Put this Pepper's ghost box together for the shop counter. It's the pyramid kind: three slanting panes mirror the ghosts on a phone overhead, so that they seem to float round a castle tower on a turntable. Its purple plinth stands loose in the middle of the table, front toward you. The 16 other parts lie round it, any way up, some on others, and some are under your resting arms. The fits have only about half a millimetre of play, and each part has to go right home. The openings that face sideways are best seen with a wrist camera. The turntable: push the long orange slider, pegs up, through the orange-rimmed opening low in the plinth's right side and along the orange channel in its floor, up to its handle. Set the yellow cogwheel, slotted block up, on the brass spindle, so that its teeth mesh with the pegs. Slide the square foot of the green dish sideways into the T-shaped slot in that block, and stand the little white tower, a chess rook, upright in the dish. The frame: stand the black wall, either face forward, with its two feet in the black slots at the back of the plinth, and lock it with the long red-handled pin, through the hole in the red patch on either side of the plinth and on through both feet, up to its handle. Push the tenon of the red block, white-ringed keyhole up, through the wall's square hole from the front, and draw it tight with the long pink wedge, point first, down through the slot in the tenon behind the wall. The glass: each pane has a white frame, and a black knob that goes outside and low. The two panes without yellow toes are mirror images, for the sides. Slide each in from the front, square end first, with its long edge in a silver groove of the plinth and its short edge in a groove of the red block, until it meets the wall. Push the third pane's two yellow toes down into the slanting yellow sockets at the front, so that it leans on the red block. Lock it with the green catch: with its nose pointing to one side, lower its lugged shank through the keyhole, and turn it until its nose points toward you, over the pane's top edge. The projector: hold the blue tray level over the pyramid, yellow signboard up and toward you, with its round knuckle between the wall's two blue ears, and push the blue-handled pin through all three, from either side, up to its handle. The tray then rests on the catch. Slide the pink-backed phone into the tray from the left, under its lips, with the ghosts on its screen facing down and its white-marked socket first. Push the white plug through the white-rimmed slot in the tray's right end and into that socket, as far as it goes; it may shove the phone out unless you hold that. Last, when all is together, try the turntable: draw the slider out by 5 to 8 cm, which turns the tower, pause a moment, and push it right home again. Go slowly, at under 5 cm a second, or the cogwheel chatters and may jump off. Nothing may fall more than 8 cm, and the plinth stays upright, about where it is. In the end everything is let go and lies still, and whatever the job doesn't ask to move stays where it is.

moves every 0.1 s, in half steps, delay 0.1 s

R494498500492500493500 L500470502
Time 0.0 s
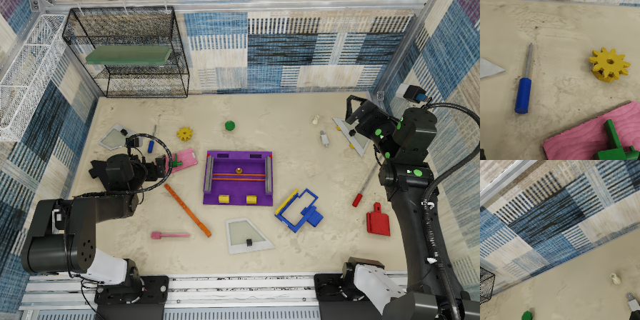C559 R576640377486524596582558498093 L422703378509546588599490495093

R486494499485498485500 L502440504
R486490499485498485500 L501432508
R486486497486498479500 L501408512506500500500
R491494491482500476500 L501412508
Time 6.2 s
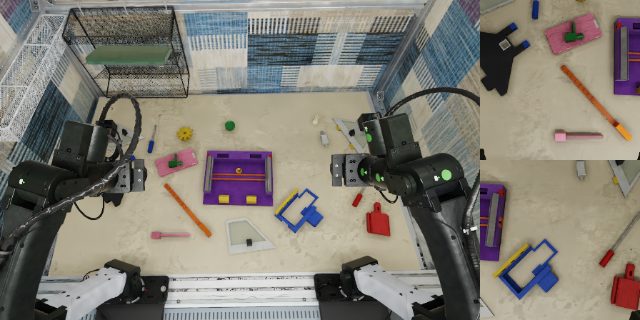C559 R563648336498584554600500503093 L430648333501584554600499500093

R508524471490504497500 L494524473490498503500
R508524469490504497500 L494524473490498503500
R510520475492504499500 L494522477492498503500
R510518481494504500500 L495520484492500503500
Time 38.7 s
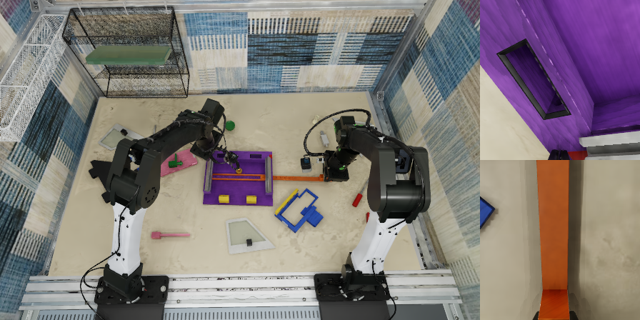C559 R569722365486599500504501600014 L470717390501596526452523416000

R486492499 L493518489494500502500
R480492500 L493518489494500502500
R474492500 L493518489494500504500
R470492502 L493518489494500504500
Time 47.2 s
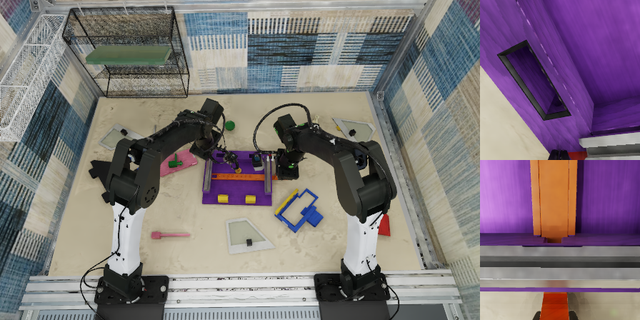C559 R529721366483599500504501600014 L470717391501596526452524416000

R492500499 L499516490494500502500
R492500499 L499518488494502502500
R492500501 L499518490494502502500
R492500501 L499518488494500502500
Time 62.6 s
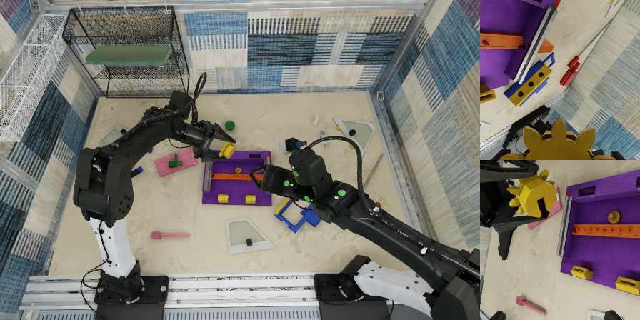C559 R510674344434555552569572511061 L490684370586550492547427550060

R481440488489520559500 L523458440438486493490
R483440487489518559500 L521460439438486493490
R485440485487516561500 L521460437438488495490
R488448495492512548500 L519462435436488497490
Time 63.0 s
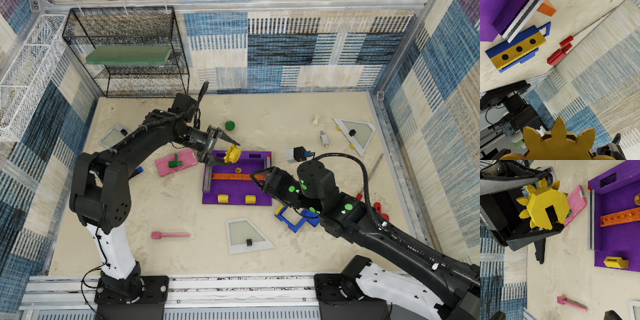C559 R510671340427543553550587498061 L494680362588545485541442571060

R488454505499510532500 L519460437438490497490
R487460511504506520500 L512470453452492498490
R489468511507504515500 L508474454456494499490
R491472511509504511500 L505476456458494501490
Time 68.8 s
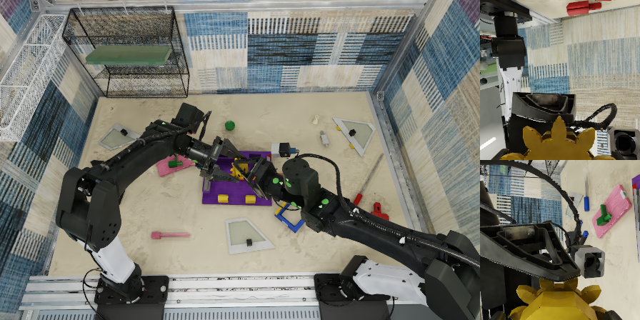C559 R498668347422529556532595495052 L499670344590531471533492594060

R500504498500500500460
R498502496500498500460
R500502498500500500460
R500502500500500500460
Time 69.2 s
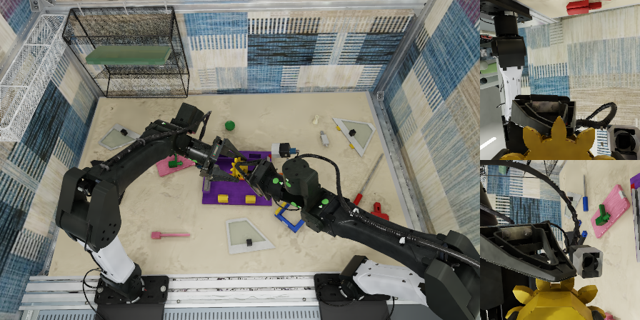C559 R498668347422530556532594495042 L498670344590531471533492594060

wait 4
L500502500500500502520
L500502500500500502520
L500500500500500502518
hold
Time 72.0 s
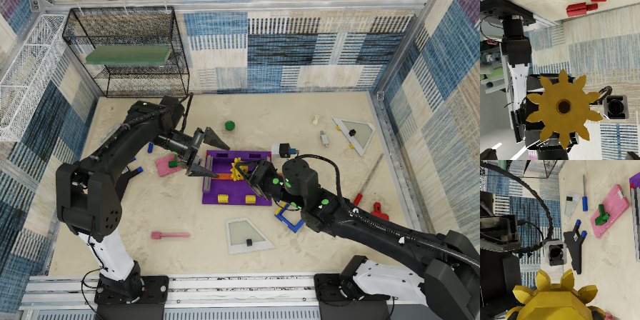C559 R498668347422530556532594495042 L486665347590534472534488593078

L499508508490498497500
L499508508490498497500
L500504506494498498500
hold
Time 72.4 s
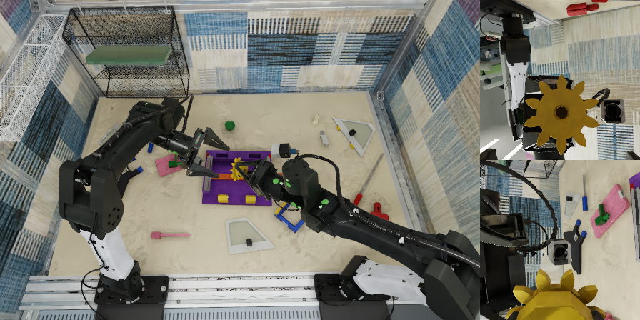C559 R498668347422530556532594495042 L486666348590532471533492594078

L500496500
hold
hold
hold
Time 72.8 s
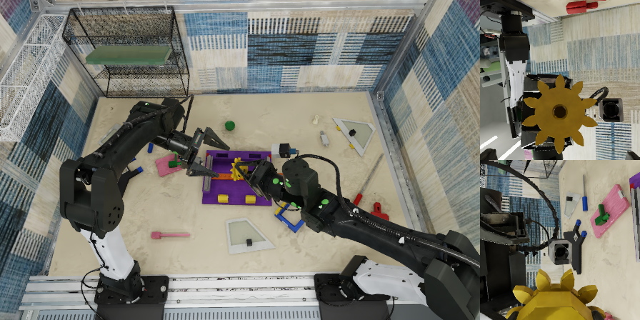C559 R498668347422530556532594495042 L486666348590531471533492594078

R495508516499502490490 L481518513500492506500
R490516531496504480490 L462538527499484510500
R487516535496504480490 L460544527499484512500
R487514535496504476490 L452554528501482516500
R491522535494502469490 L450556528503480518500
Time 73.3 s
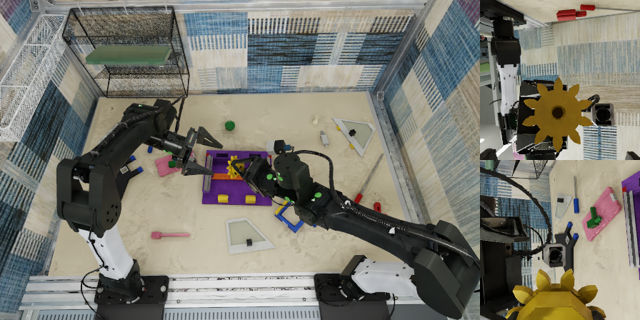C559 R495671350425536555538592493042 L481669352592533477526494596078

R491528541493504463490 L440564529502478520500
R497524532494502471490 L454548522505482516500
R502532526494502469490 L452542522507482519500
R502536526493502467490 L446544520507480519500
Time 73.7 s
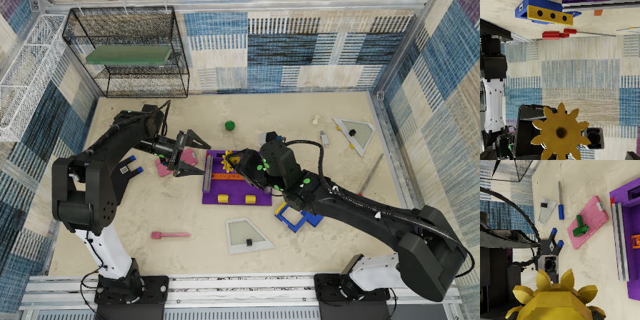C559 R492673356430546555549586491042 L473678357592538487515498599078

R497538536493502463490 L436552521504476520500
R500528526494502469490 L446542518505480518500
R506532523492500469490 L446544518505480518500
R508536523491500465490 L443546516504478520500
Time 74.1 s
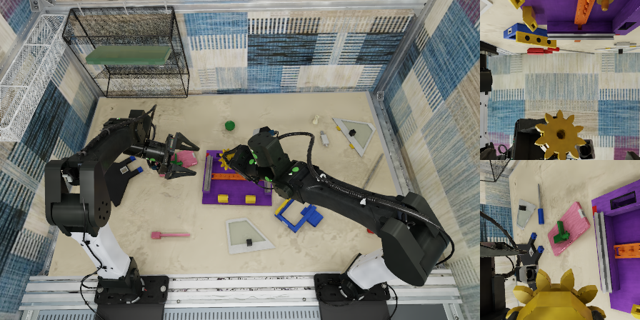C559 R490678360437556553560579488042 L464685360590543496504500600078

R504538530491500463490 L433554515502474522500
R508534521492500469490 L445540514503480518500
R515540517491498467490 L445540514504480520500
R517542517489498463490 L439544511504476520500
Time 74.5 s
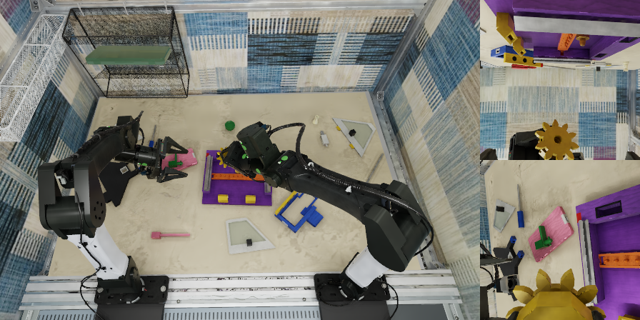C559 R488681364443564551569571487042 L456691362588548505493501600078

R512542525489498461490 L429556506500472522500
R514554525486496453490 L443540508501478518500
R520566524484492447490 L469520508505488514500
R526574522480490442490 L490508505507496513500
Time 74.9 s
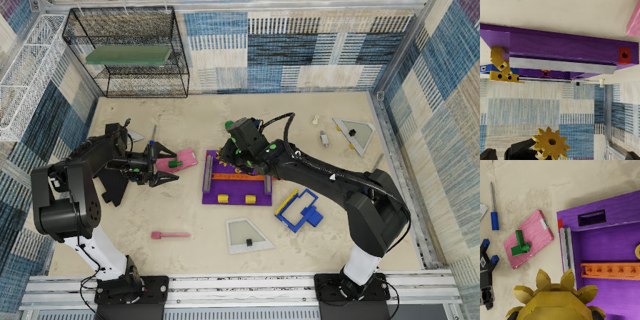C559 R487687369454575547581558486042 L446698363583554516480502598078

R535578517479490440490 L496504500505498510500
R543578509477488438490 L496504498503500508500
R548576504475486438490 L498502496503500508500
R552570498475486440490 L498502496502500506500
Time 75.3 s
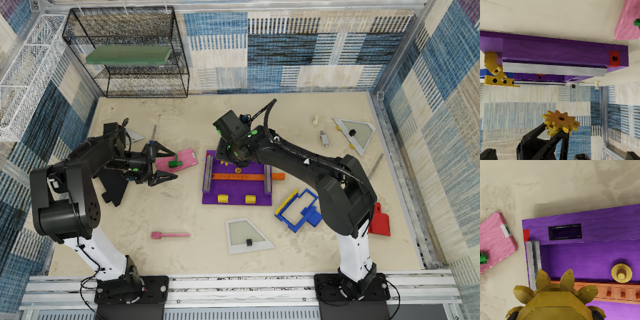C559 R486696374469586540591539487042 L446698364582555517479500598078

R555564492476486446490 L500502496
R553550484479490456490
R550540482481492462490
R543532485485492467490
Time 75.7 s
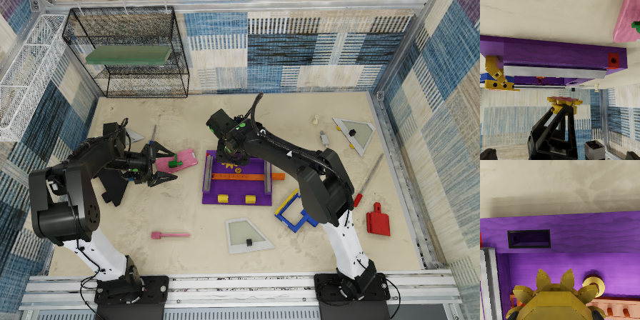C559 R489705377485594531598518491042 L445698364580557518479499598078

R539528489486494471490
R537524487488496475490
R535524487488498479490
R531524488489498481490
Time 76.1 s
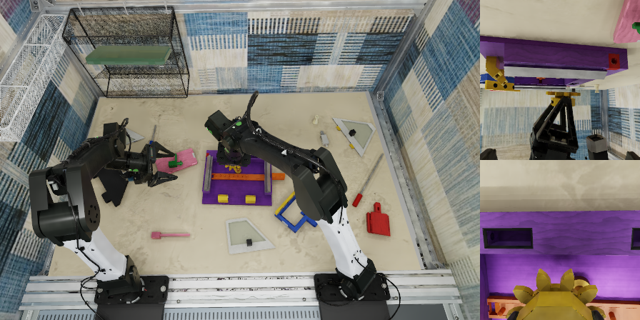C559 R491709376493596527600508495042 L445699364580557518479499598078

R529524490491500483490
R527526490491500485490
R525520490493500485490
R525516490493500487490
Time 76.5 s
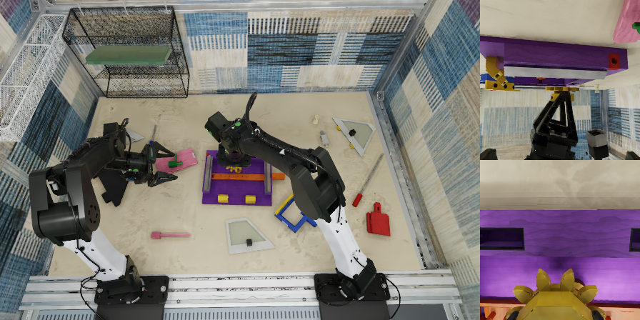C559 R492711376495597526600506496042 L445699364580557518479499598078

R525514490493500487490
R525514490493500487490
R525514490493502487490
R525514490493502487490
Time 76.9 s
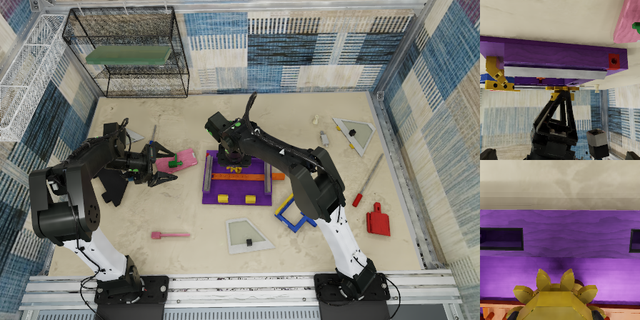C559 R492711376496597526600505496042 L445699364580557518479499598078

R523514490493502489490
R517508491495502492490
R508500495
R502498498
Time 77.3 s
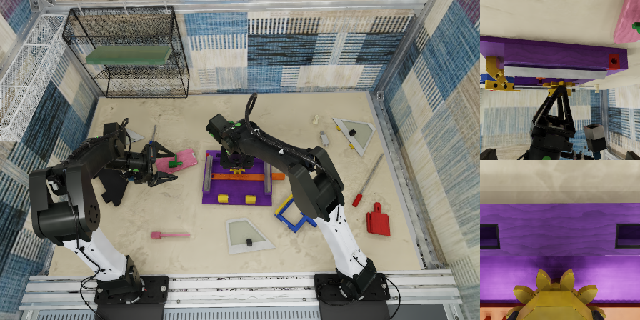C559 R495713375501597523600500495042 L445699364580557518479499598078

hold
R496498502
hold
hold
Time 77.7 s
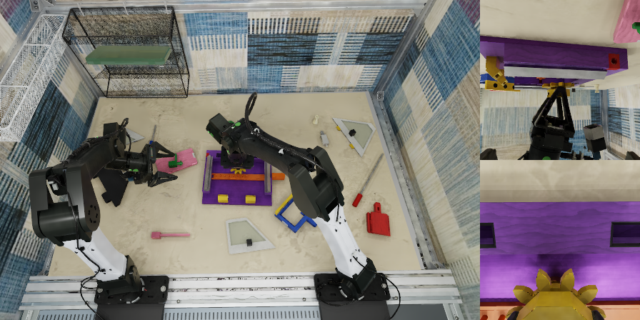C559 R495713375502597523600499495042 L445699364580557518479499598078

R496504498502498500490
R494508496
R496512496504498500490
R498516498506500502490
R498516496
R494510498
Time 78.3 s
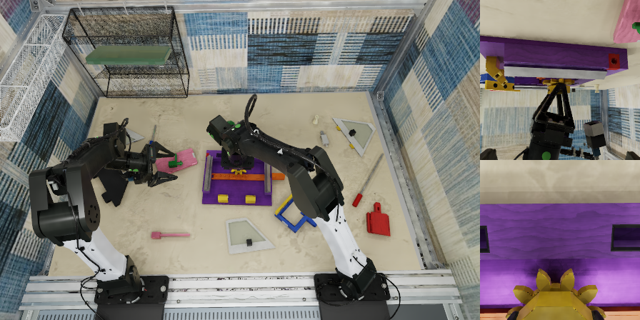C559 R496715375502597523600499495042 L445699364580557518479499598078

R494500498506500504490
R496502494
R494502494
R493502491
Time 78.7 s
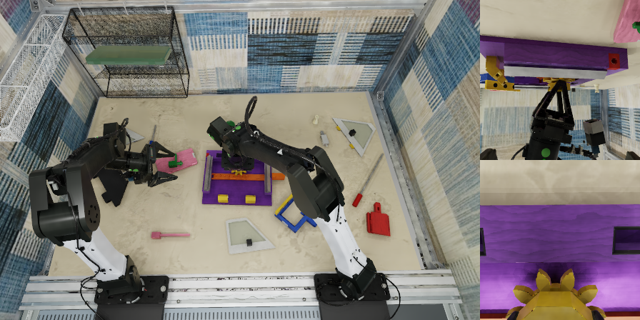C559 R496716375502597525600499495042 L445699364580557518479499598078

R494504496
R496504500
R498504502
R502504500
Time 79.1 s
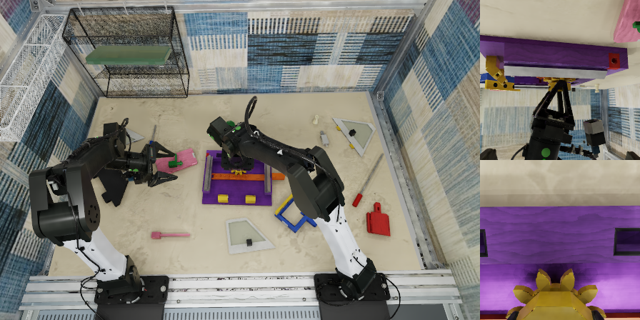C559 R496715376502597525600500495042 L445699364580557518479499598078

R504506498
R504506494
R501506488498500500490
R497506484
R497506486
R497508488
R499508492
R500508496
R502508496
R504508496
R505510492
R503510488
R499510484
R501512484
R499512486498498498490
R497512486
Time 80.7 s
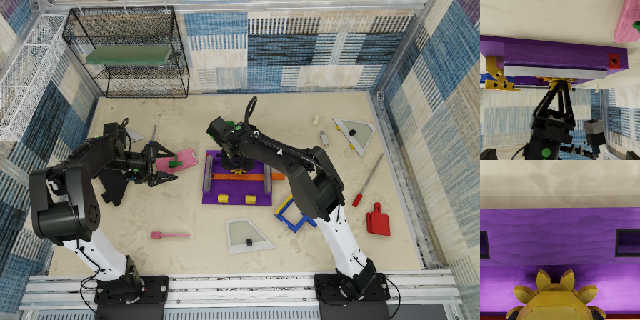C559 R495715376501597526600500495042 L445699364580557518479499598078

R501512490
R505512492496500500490
R505516492
R504520494
R502524494498500500490
R500526494
R498526494
R500526494
R500526496
R500526496
R502526496
R500526496
R500526494
R500526494
R500526496
R502526496
R502526496
R500526496
R500526494
R500526494
R500526496
R502510498500500502490
R506494502502500504490
R500492496
R495492490
R493492487
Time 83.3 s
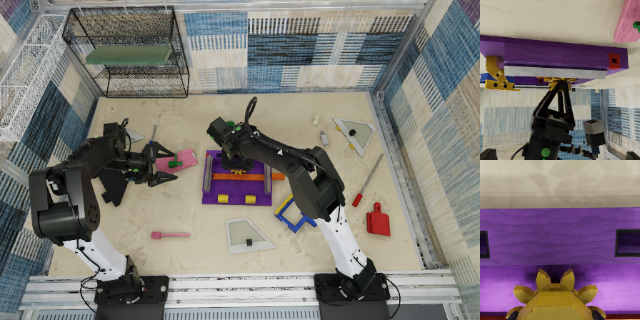C559 R495715376501597526600500495042 L445699364580557518479499598078

R497492490
R499492492
R499492492
R499492492
R499492492
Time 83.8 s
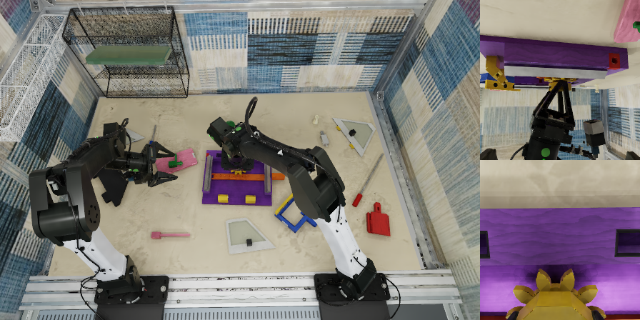C559 R495715376501596526600500495042 L445699364580557518479499598078

R499492492
R499492492
R499492492
R498494494
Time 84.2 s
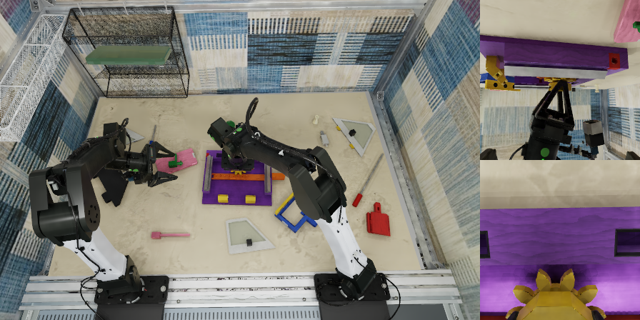C559 R496715376500596527600501494042 L445699364580557518479499598078

R498492494
R498494494
R496494496
R498492498
R498490502
R500490506
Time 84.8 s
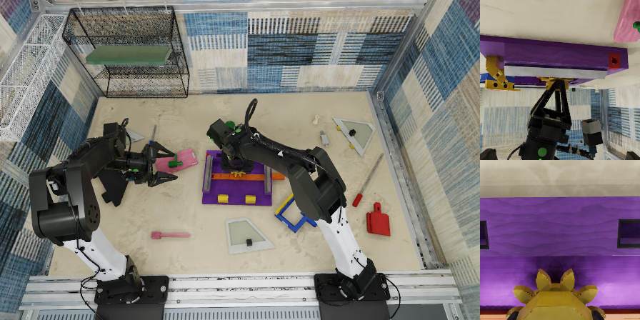C559 R495716374501597526600501495042 L445699364580557518479499598078

R498490506
R498492506
R497492508
R497494508
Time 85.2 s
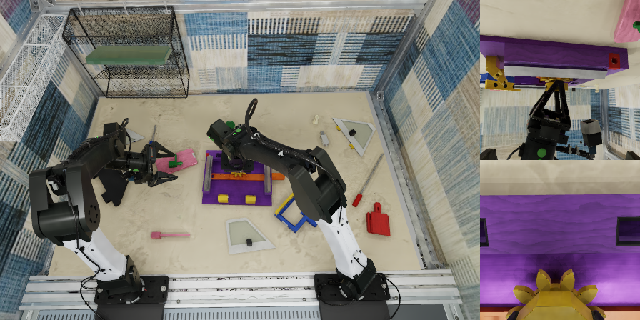C559 R495715374501597525600501495042 L445699364580557518479499598078

R497494508
R497494508
R501496508
R504498506500500498490
R502498506
R500498506
R502504504
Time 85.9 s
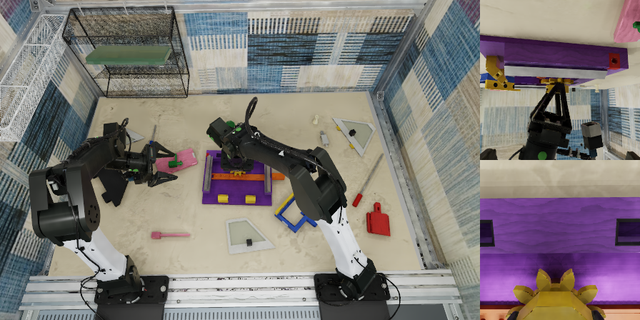C559 R495714374500597526600501495042 L445699364580557518479499598078

R506512500
R506516498
R506516498
R504516498
R504514498
R504514498
R504514500
R504514500
R504514500
R502514500
R502512500
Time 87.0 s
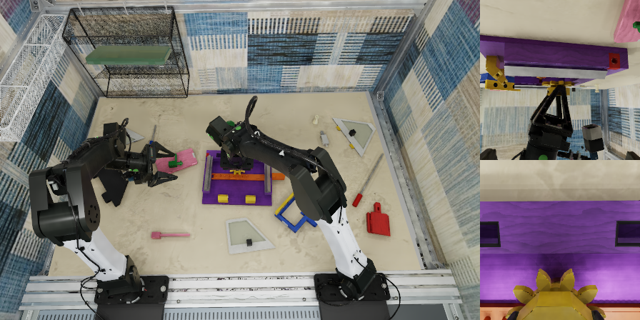C559 R495713375500597526600501495042 L445699364580557518479499598078

R502508500
hold
hold
hold
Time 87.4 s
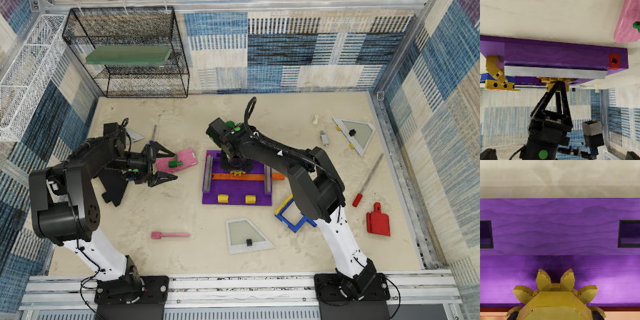C559 R495715374501597525600500495042 L445699364580557518479499598078

hold
R500500502
R500502502
R500504500
R498504496
R496504496
R492506493
R496506500
R500506506
R504506506
R502504506
R500502502
R502504500
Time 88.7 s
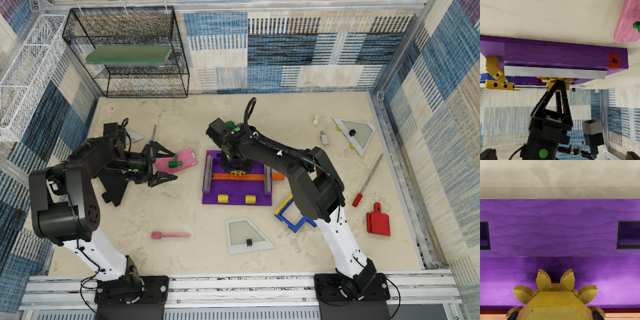C559 R495715375502597525600499495042 L445699364580557518479499598078

R498504496
R495504492
R495506492
R494508494498500502490
R500508500
R502508504
R504508502
R502508500
R500506496
R499506492
R495508488
R495508488
R495508490
